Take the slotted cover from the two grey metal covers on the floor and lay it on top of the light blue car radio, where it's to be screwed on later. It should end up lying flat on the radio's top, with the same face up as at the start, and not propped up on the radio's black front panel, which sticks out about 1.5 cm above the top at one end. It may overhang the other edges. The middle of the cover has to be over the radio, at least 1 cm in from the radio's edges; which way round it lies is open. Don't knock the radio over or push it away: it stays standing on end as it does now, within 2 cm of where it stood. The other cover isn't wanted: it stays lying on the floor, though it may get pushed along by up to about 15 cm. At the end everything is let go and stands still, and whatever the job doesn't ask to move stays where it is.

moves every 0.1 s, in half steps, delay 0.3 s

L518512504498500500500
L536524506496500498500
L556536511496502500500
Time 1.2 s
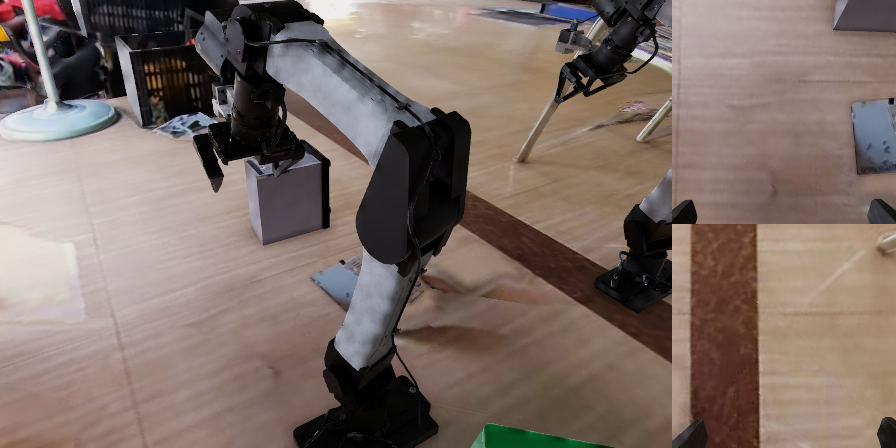C532 R631577501478587544588498548095 L462579405477589539586501550094

L564534511498500502500
L554526511
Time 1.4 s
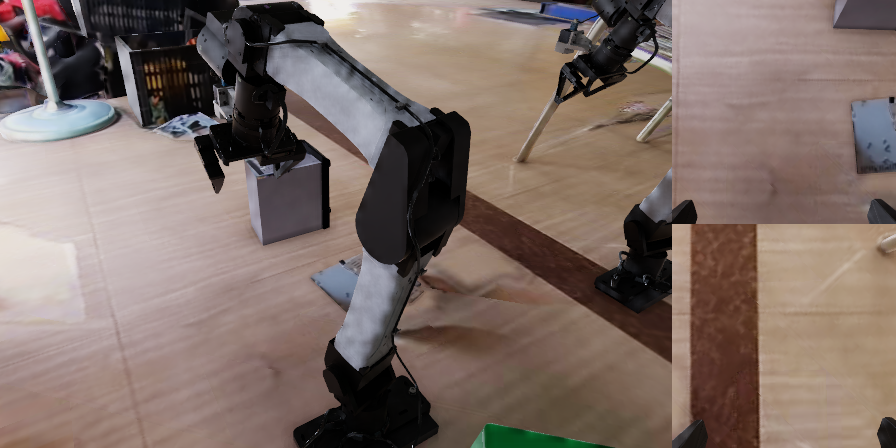C532 R631577501478587544588498548095 L465582406478590537587501549094

L552526513502496506500
L552532515502496508500
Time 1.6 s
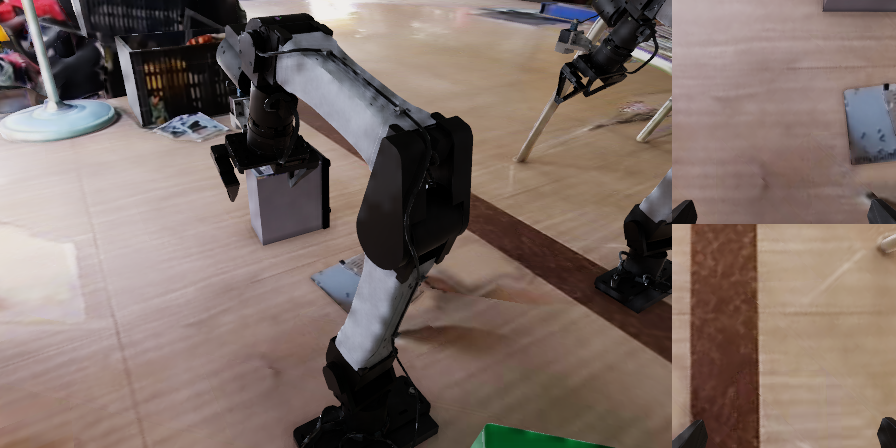C532 R631577501478587544588498548095 L471586407481592535589501546094

L558538515502498508500
L540524510504494508500
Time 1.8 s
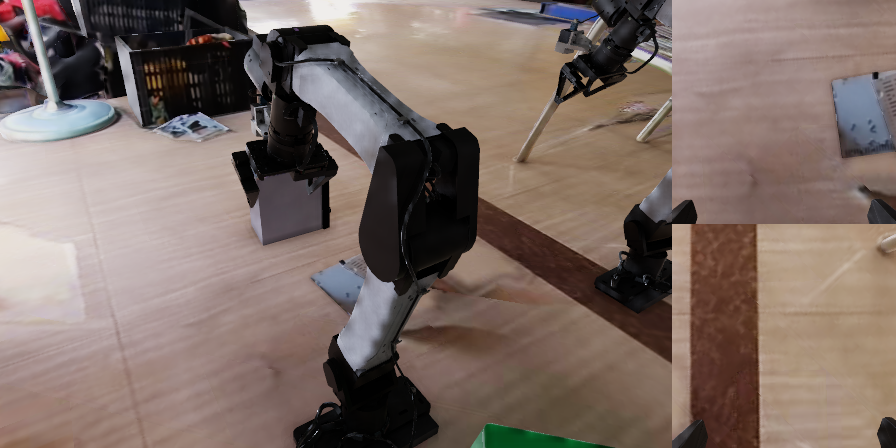C532 R631577501478587544588498548095 L477589408481592535590502544094

L536524512506494508500
L542526516508494508500
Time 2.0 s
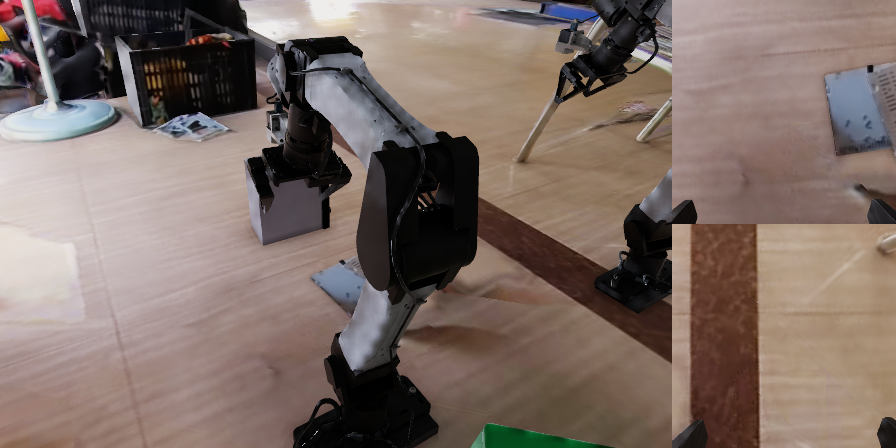C532 R631577501478587544588498548095 L483593409481592534591504541094

L554538517506498510500
L542524514508498508500
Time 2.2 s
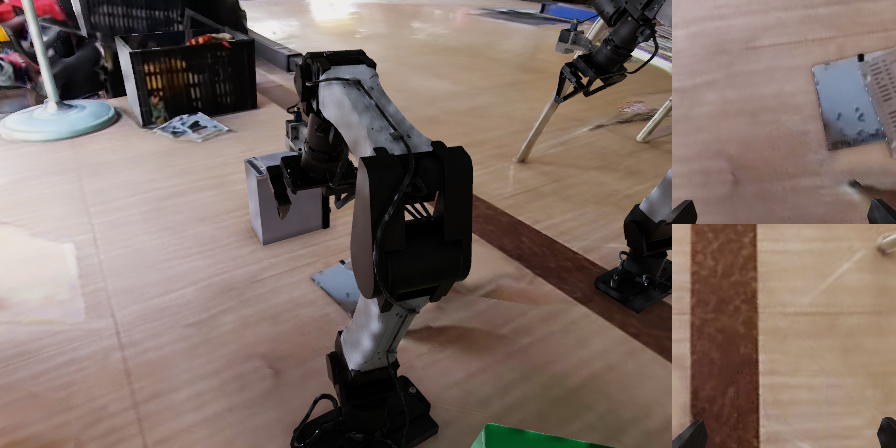C532 R631577501478587544588498548095 L487596409480592534591505540094

L536524516512494508500
L540526518514494508500
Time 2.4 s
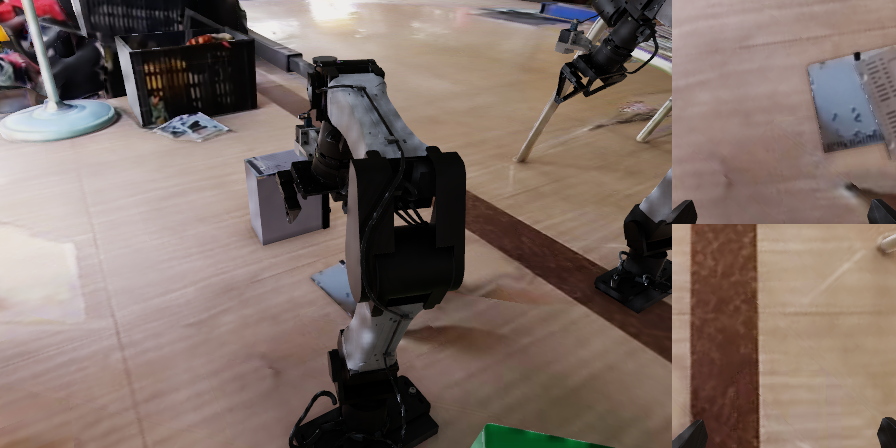C532 R631577501478587544588498548095 L493600410480592534593507537094

L554536519514498510500
L540524516514496508500
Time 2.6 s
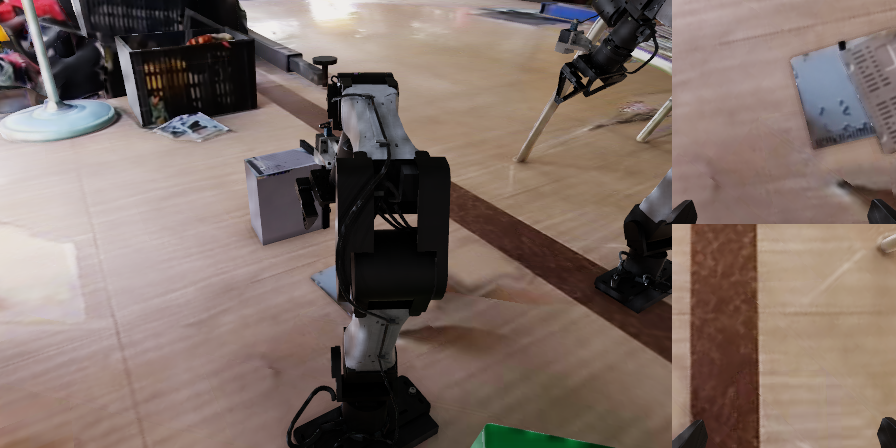C532 R631577501478587544588498548095 L497602411479591534593508536094

L536524520516492506500
L540528522520492506500
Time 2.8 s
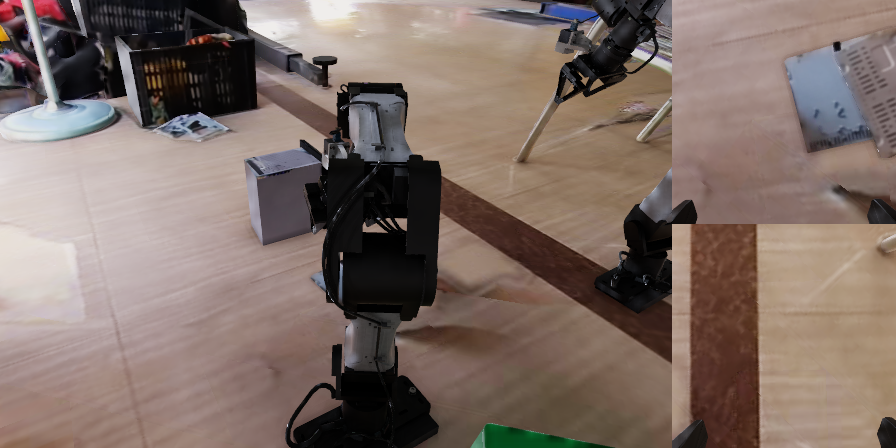C532 R631577501478587544588498548095 L502606412478591536594510532094

L554540523520494508500
L542530520516494506500
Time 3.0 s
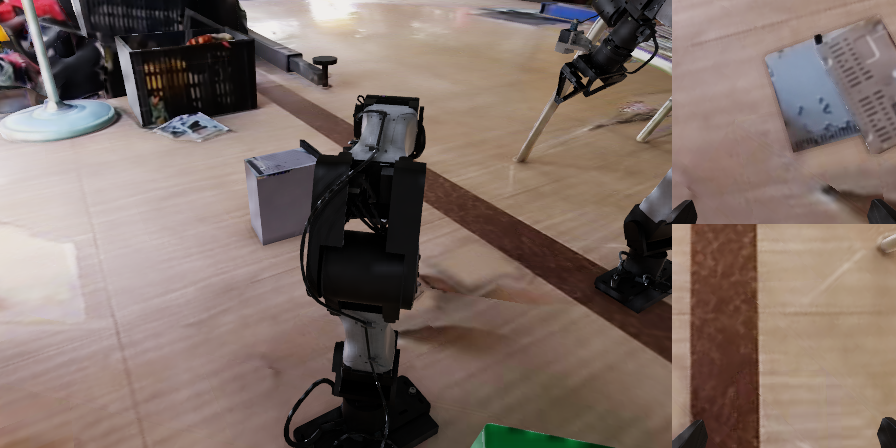C532 R631577501478587544588498548095 L506609412478590538594510531094

L538528524520490504500
L540532526522488504500
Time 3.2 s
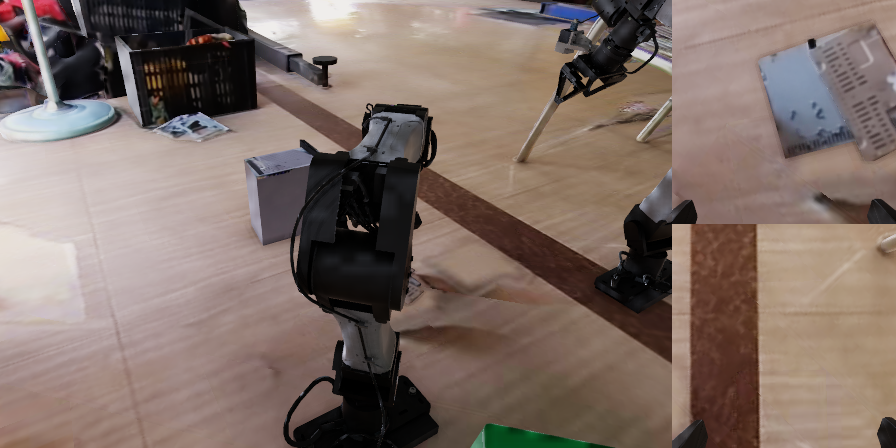C532 R631577501478587544588498548095 L511613413477588541595511530094

L552544525524490506500
L542534522520492504500
